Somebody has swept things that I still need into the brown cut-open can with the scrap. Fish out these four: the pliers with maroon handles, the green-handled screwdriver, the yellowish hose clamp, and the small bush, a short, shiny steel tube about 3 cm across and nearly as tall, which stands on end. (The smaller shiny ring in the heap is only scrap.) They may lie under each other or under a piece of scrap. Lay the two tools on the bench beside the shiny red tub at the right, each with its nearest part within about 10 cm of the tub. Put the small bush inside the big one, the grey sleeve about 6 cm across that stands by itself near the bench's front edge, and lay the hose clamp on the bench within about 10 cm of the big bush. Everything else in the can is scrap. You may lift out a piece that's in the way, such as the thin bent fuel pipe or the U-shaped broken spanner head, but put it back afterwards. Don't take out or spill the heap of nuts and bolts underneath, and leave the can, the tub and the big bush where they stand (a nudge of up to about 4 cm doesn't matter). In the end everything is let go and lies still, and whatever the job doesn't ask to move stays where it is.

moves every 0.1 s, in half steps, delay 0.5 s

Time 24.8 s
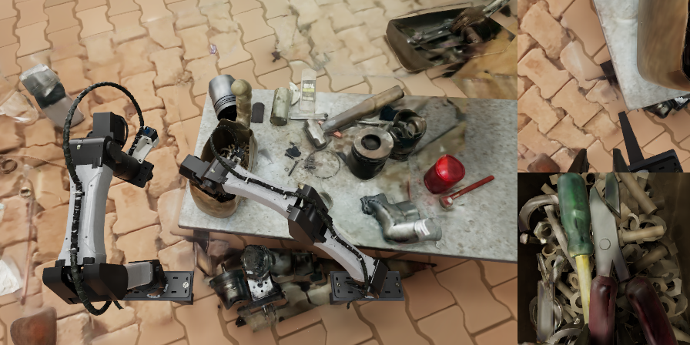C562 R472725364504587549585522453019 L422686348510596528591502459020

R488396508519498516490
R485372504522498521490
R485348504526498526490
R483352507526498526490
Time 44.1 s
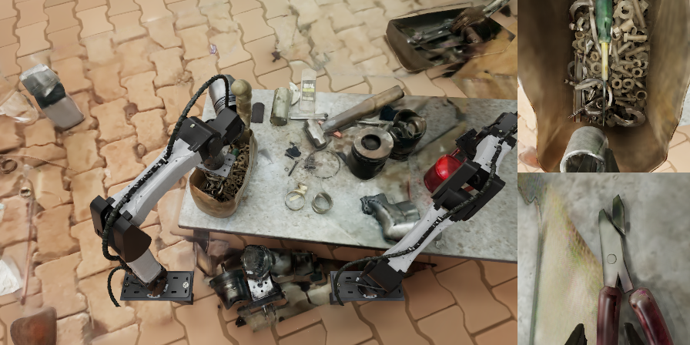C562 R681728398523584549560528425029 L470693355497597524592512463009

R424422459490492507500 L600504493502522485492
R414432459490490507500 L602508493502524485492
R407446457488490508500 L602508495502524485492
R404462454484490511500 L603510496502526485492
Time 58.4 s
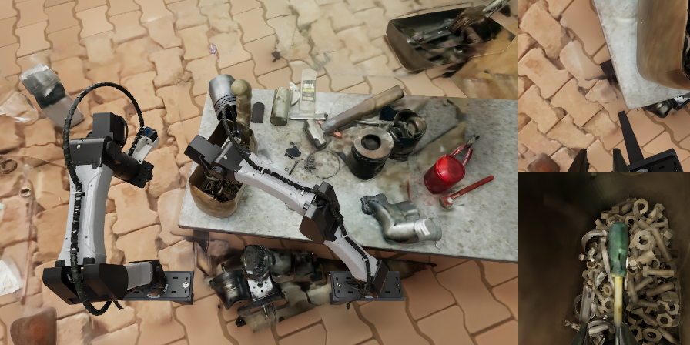C562 R472712370494585553592525470021 L422686347511596527591502459020

R495528514495500505500
R499532511495500504500
R503534510494500502500
R502536508494500502500
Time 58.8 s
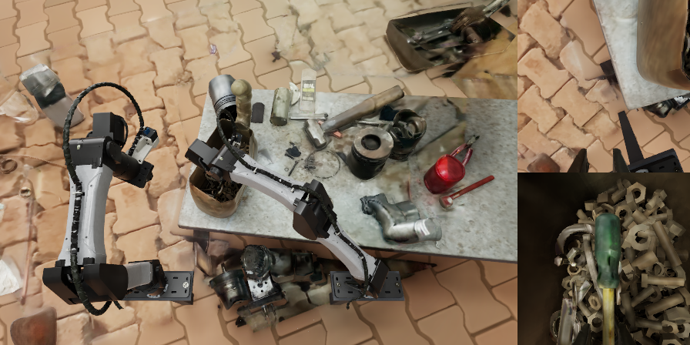C562 R472721372498586550592521468021 L422686347511596527591502459020

R502536508494500502500
R503538510494500502500
R504534507494500502500
R504528507494500502500
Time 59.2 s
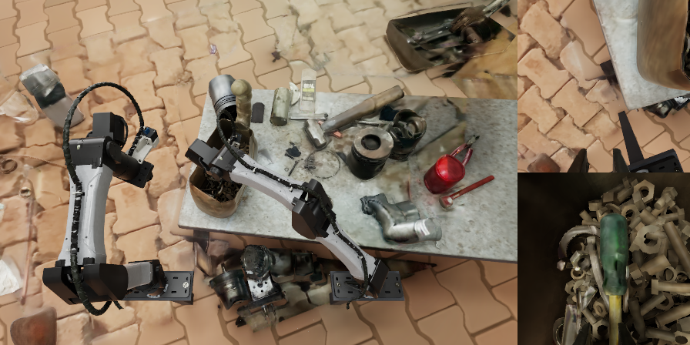C562 R471722373496586551592523468021 L422686347511596528591502459020

R505522505494500502500
R505524505492500500500
R505522505492500500500
R505522503492500500500
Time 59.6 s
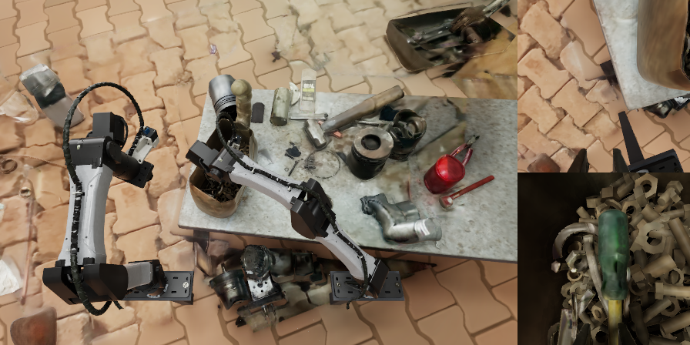C562 R471725374496586551592523467021 L422686347511596528591502459020

R505522503494500500500
R504520501
R501510498
R501498496
R501494496
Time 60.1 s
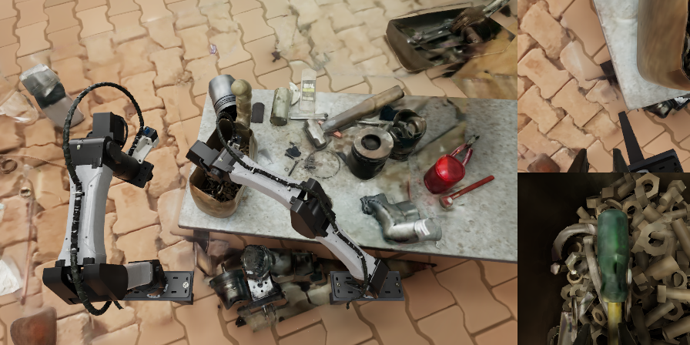C562 R471725374496586550591524467021 L422686347511596528591502459020

R503494497
R501494498
R501494498
R501494498
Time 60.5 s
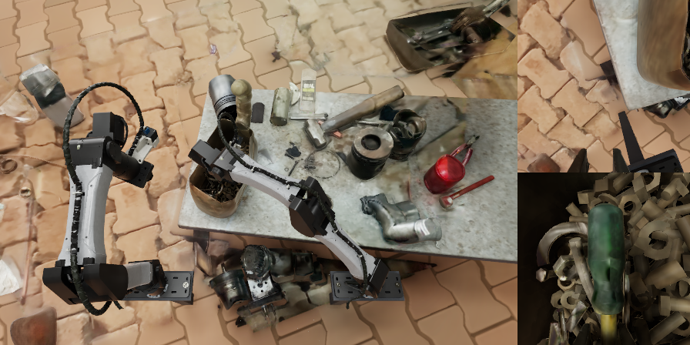C562 R471728375496588548591523466021 L422686347511596528591502459020

R504494499
R504496499
R504494499
R504494499
R504496501499500498480
R504496501499500498480
R498480501503500503491
R495466497504500505491
R497442497506498507491
R499418498509498510491
R499394498511498516491
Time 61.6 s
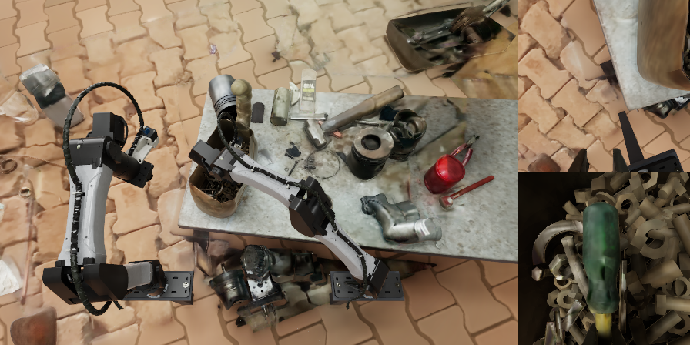C562 R472728375496588548592522466010 L422686347510596528591502459020

R498372501514500521491
R496362501517500522491
R498366501517500522491
R498372499517500522491
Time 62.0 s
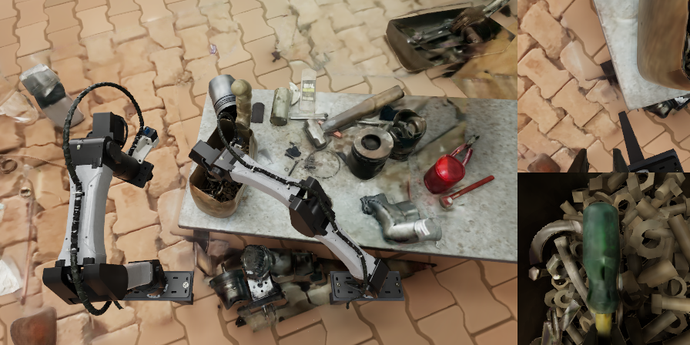C562 R473728374498588547592520466010 L422686347510596528591502459020

R498372494517500524491
R497366488520500526491
R495364483520500526491
R492374471519502524491
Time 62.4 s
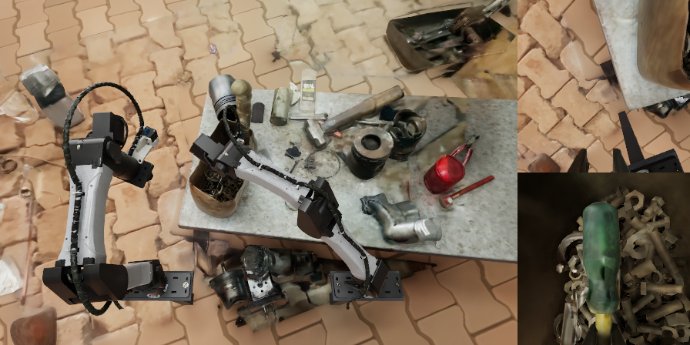C562 R474715373494587550591525468010 L422686347510596528591502459020

R490388463516504520491
R487414475514504519491
R489430489513504517491
R494440502511504516491
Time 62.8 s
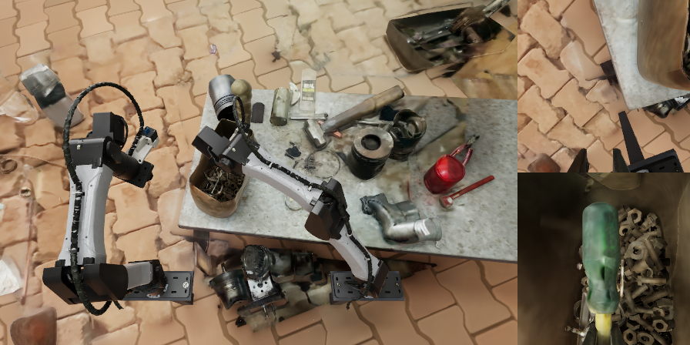C562 R476701371488584554589533469010 L422686347510596528591502459020

R495444505511506516491
R493444506511504518491
R492446508511504518491
R490452507511504516491
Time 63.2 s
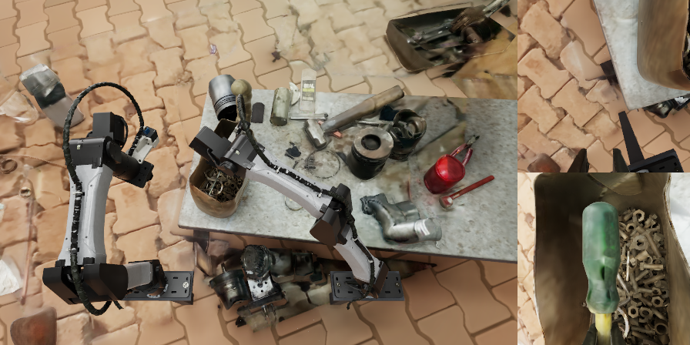C562 R475694366486582555589535471010 L422686347510596528591502459020

R490462507508502514491
R489478505507502509491
R492492502
R496500499
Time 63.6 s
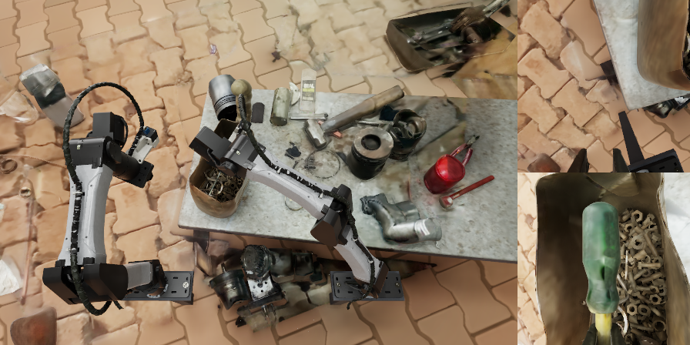C562 R475692366485581556588536470010 L422686347510596528591502459020

R496504499
R495506497
R498506499
R498506499
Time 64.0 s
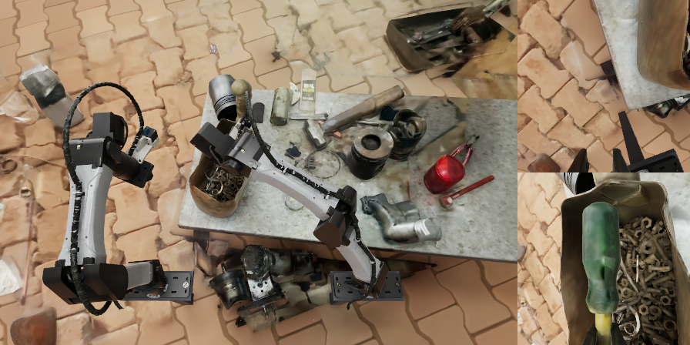C562 R475687367482578560585543470010 L422686347510596528591502459020

R500506500
R500506500
R500506500
R500506500
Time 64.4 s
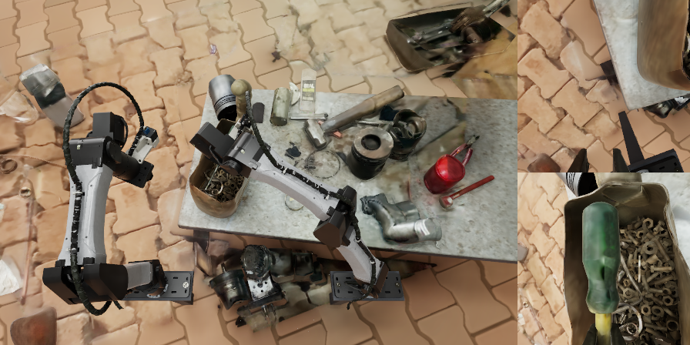C562 R474687367482578560585543470010 L422686347510596528591502459020

R500506500
R520504499499496498491
R543502497499492496491
R571496493500488492491
R581476494503484497491
R587470501504484499491
R587478501504482499491
R581488500501480498491
R579500495500478494491
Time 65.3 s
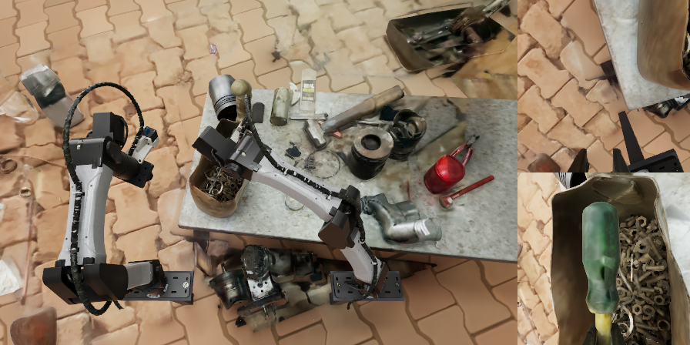C562 R479690365484579559588538472010 L422686347510596528591502459020

R579502495498476494491
R579502493498476494491
R581500492498476494491
R579500493500476494491
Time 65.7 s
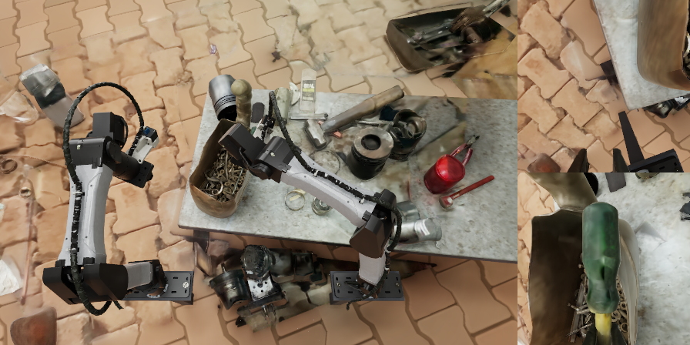C562 R494685364482578560590537478010 L422686347510596528591502459020

R578504491500476494491
R578508491498474492491
R578510489498474492491
R578510489498474492491
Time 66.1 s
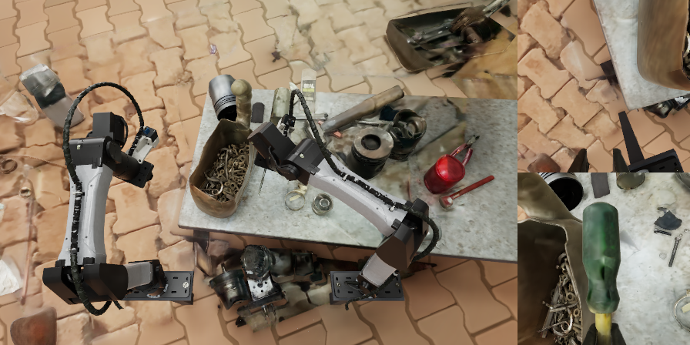C562 R509685363481579559593533485010 L422686347510596528591502459020

R577512487498472494491
R575512487498472494491
R575514486498472494491
R571514487498470494491
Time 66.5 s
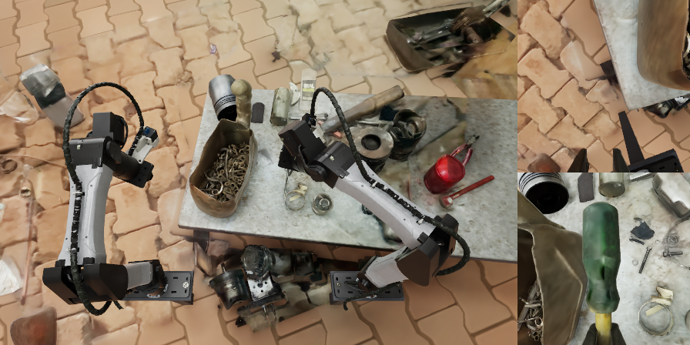C562 R524685363481579558596529492010 L422686347510596528591502459020

R570516485496470493491
R570518483496468493491
R571522478494468493491
R570524474492466494491
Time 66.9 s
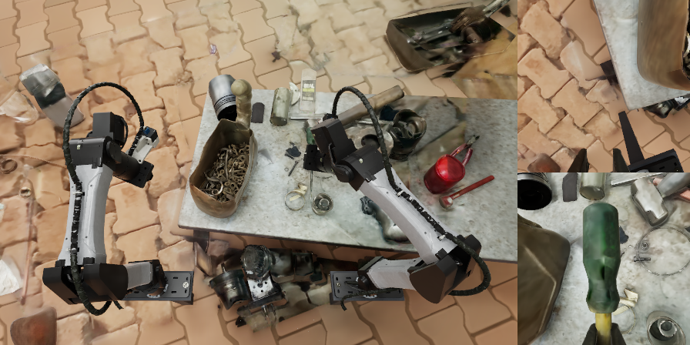C562 R539685362481580557597524499010 L422686347510596528591502459020

R568524475493466496491
R566524476493466496491
R563526474493466496491
R561526475493464498491
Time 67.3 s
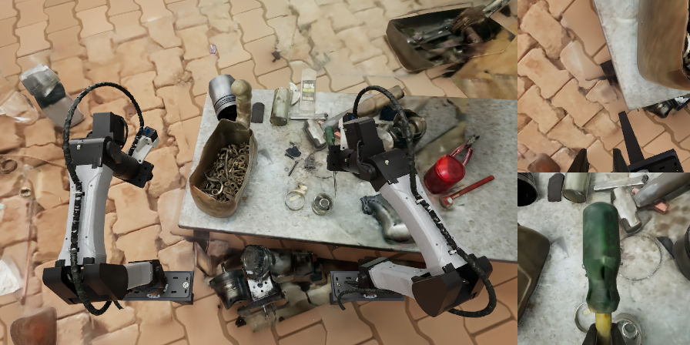C562 R554685362481580557598518506010 L422686347510596528591502459020

R560526475496464499491
R558526476494464500491
R554530479494464502491
R555532483492464502491
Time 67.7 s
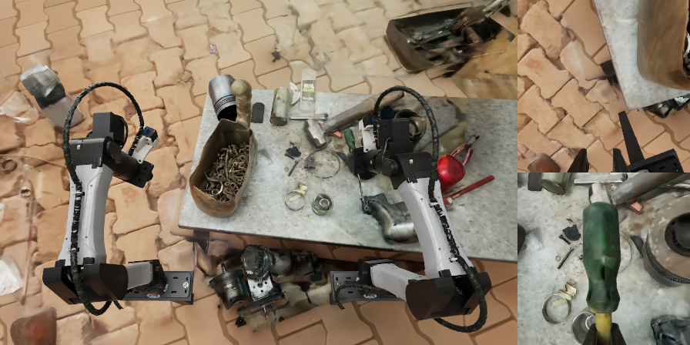C562 R570687361483582555598512513010 L422686347510596528591502459020

R556526486497464503491
R556520491499464504491
R554518491502464506491
R552520494502466506491
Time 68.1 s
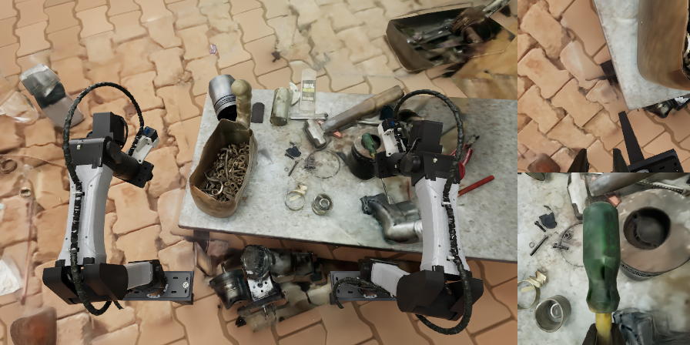C562 R584689359483584552597506521010 L422686347510596528591502459020

R552526494502468506491
R550528494504468507491
R549534497504470507491
R547538497505470509491
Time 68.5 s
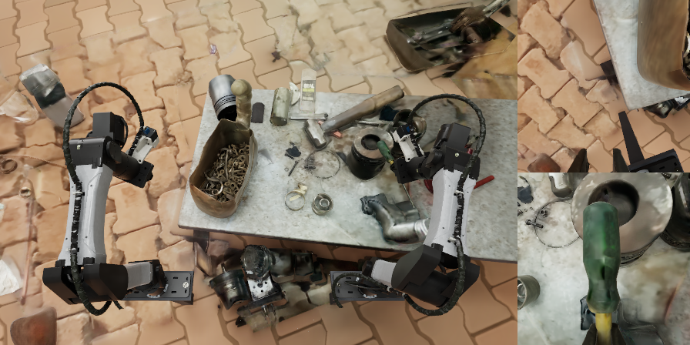C562 R599694357483587547595502531010 L422686347510596528591502459020

R542546501505472509491
R540552503505474509491
R535560507507478509491
R532564510509480510491
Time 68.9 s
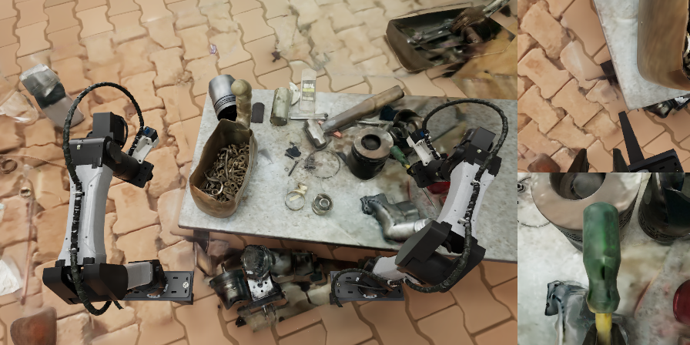C562 R612699356483588544592498540010 L422686347510596528591502459020

R524572512509484510491
R513584509506486513491
R498592507504490515491
R491588505504492515491
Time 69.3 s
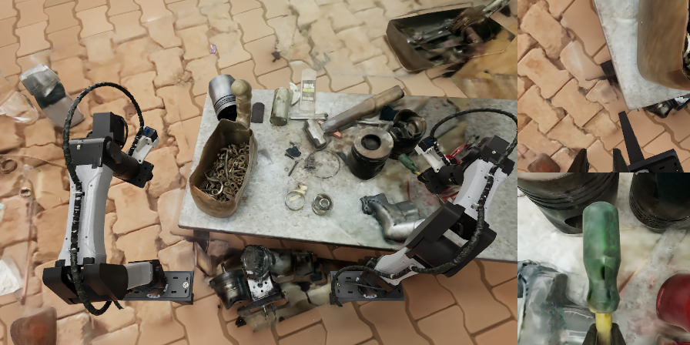C562 R622708355481590539587497549010 L422686347510596528591502459020

R488572503504496515491
R486558502504498515491
R484552500505498517491
R480550495503500518491
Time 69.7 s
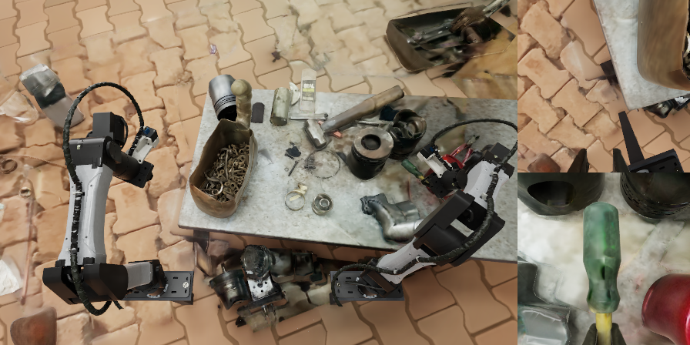C562 R629719357481590539584494554010 L422686347510596528591502459020

R478546494501500520491
R476540494501500520491
R475536492501500520491
R473536491501500520491
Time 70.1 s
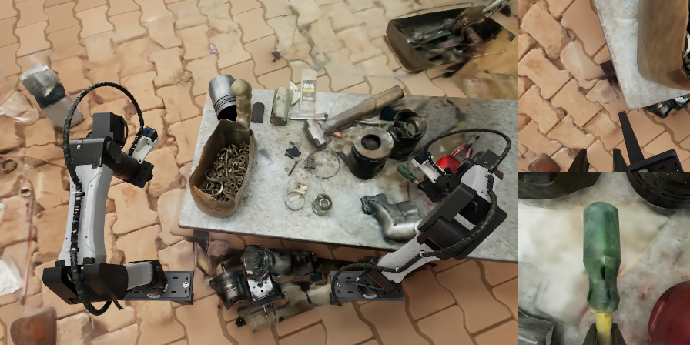C562 R630727358482590539583492556010 L422686347510596528591502459020

R470536490500500521491
R468536490500500521491
R468532490500500521491
R468526488500500521491
